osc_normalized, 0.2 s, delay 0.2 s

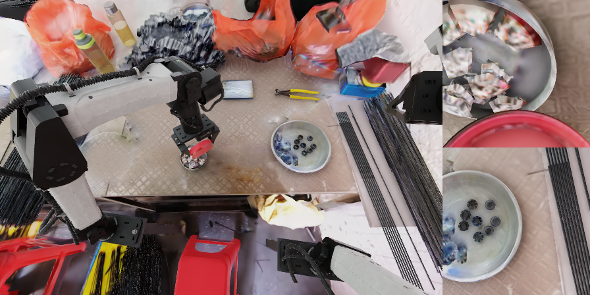R 279 -348 306, 47 -1 -88, 0 -100 2, 27. L 262 56 81, -24 -8 -97, 65 -75 -10, 77. Camera 42 -73 593, 40 11 -91, 13 -99 -6

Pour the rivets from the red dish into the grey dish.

[0.021, 0.020, -0.003, 0.032, -0.017, 0.033, 0.43, 0.023, -0.048, 0.006, 0.140, -0.177, -0.045, 0.25]
